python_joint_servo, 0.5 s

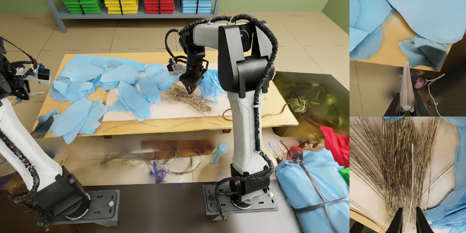R joints 14 128 103 -66 0 -39, 413 -130 49, -1 -1 -100, 80 -60 -1, 18. L joints 34 124 111 -78 0 113, 347 460 115, -1 -1 -100, -98 -19 1, 19. Camera -108 -19 586, 59 -5 -81, -6 -100 2
right.servo_j([0.243, 2.227, 1.790, -1.146, 0.004, -0.686])
right.gripper.move(0.018)
left.servo_j([0.588, 2.160, 1.937, -1.359, 0.001, 1.964])
left.gripper.move(0.019)

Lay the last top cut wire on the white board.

right.servo_j([0.230, 2.236, 1.797, -1.145, -0.003, -0.658])
left.gripper.move(0.000)
